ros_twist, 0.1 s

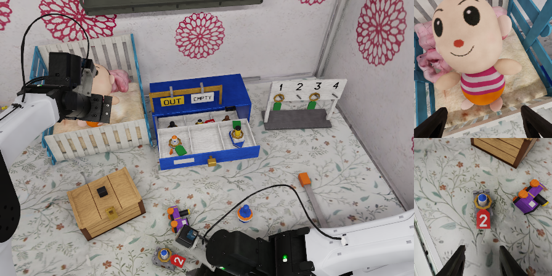R 120 -20 68, 39 58 -71, 83 -55 0, 43. L 544 197 155, 68 -5 -73, -22 -97 -14, 91. Camera -119 2 745, 65 -12 -76, -18 -98 0

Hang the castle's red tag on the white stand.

right_twist: {linear: {x: 0.004, y: 0.021, z: -0.023}, angular: {x: 0.00, y: 0.00, z: 0.00}}
right_gripper: {position: 0.044}
left_twist: {linear: {x: 0.000, y: 0.000, z: 0.000}, angular: {x: 0.00, y: 0.00, z: 0.00}}
left_gripper: {position: 0.091}
